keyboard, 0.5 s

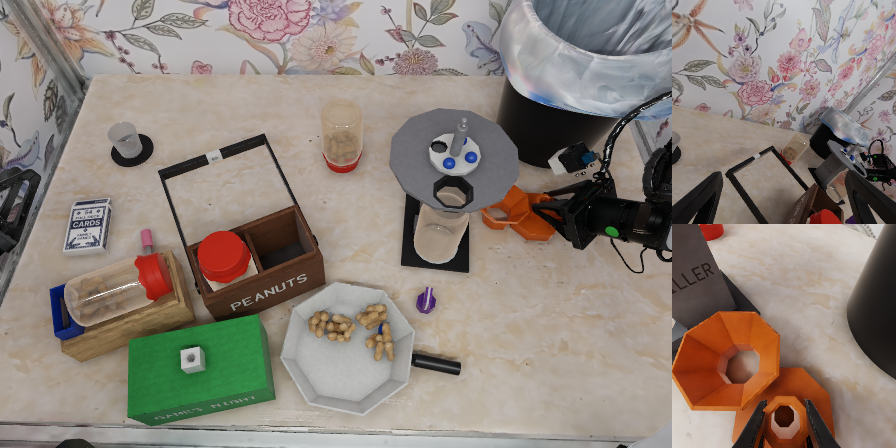R 326 656 419, -53 60 60, 75 -1 66, 28. L -385 449 330, 53 -7 85, 69 -55 -48, 92. Camera 710, -2 86 51, 100 2 0

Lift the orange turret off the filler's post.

R> a1 f1 s1 l1 z6 L> x1
